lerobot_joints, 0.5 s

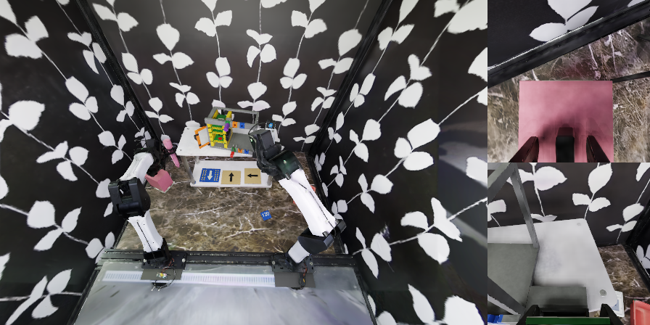R joints 39 92 120 -63 43 25, 368 -155 436, 89 -14 -43, -16 -99 0, 49. L joints 11 114 100 -58 -24 -50, 422 464 141, 19 44 -88, 92 -40 0, 39. Camera -125 -57 908, 64 0 -77, 2 -100 2
{"right_j1.pos": 39.3, "right_j2.pos": 91.7, "right_j3.pos": 119.8, "right_j4.pos": -62.5, "right_j5.pos": 42.7, "right_j6.pos": 24.6, "right_grip.pos": 54, "left_j1.pos": 11.2, "left_j2.pos": 113.6, "left_j3.pos": 99.5, "left_j4.pos": -57.9, "left_j5.pos": -23.8, "left_j6.pos": -50.1, "left_grip.pos": 42}

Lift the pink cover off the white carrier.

{"right_j1.pos": 39.3, "right_j2.pos": 91.7, "right_j3.pos": 119.8, "right_j4.pos": -62.5, "right_j5.pos": 42.7, "right_j6.pos": 24.6, "right_grip.pos": 7, "left_j1.pos": 11.3, "left_j2.pos": 113.9, "left_j3.pos": 99.5, "left_j4.pos": -57.9, "left_j5.pos": -23.1, "left_j6.pos": -50.1, "left_grip.pos": 36}
